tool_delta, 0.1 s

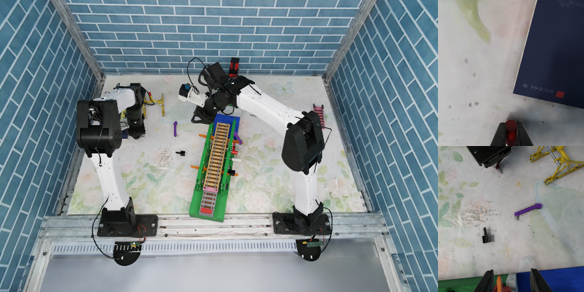R -68 707 522, -61 78 11, 28 8 96, 35. L -333 871 539, -21 97 -7, -32 0 95, 11. Camera 890, 2 87 49, 100 -2 0

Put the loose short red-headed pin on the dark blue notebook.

R510503530495497503501 L500500500500500500489
